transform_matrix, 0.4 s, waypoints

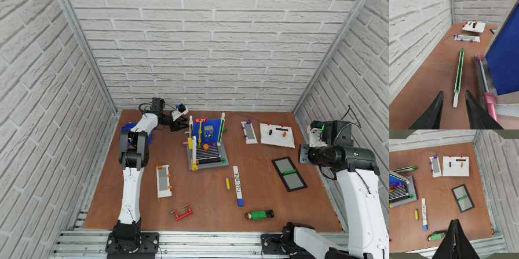R 256 -342 282, 54 -9 -84, -15 -99 1, 0. L 561 115 96, 24 -85 -47, -96 -26 -3, 36. Camera -121 68 897, 62 0 -78, 1 -100 1
right matrix: 0.827 -0.154 0.540 0.256 -0.124 -0.988 -0.093 -0.342 0.548 0.010 -0.837 0.282; gripper: 0.000
left matrix: 0.099 -0.965 0.244 0.561 -0.457 -0.261 -0.850 0.115 0.884 -0.028 -0.467 0.096; gripper: 0.036

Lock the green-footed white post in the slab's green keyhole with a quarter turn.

right matrix: 0.818 -0.146 0.556 0.249 -0.118 -0.989 -0.085 -0.339 0.562 0.004 -0.827 0.291
left matrix: 0.096 -0.975 0.202 0.567 -0.473 -0.223 -0.852 0.093 0.876 -0.013 -0.483 0.059
